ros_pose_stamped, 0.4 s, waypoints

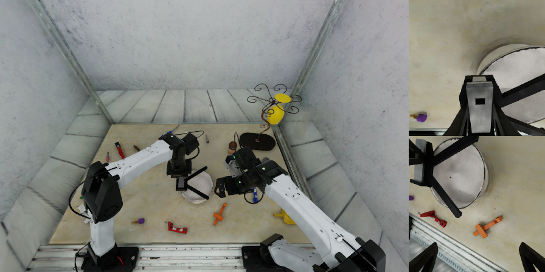R 208 -148 164, 15 41 -90, 27 -89 -36, 98. L 294 47 112, 2 0 -100, 3 -100 1, 26. Camera -55 -55 792, 66 -1 -75, -1 -100 0
right_pose: {position: {x: 0.2080, y: -0.1484, z: 0.1642}, orientation: {x: -0.967, y: -0.118, z: -0.104, w: 0.200}}
right_gripper: {position: 0.0978}
left_pose: {position: {x: 0.2940, y: 0.0471, z: 0.1118}, orientation: {x: 1.000, y: 0.015, z: 0.008, w: 0.002}}
left_gripper: {position: 0.0259}

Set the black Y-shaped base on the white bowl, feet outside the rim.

left_pose: {position: {x: 0.2943, y: 0.0483, z: 0.1013}, orientation: {x: 1.000, y: 0.011, z: 0.005, w: 0.004}}
left_gripper: {position: 0.0002}
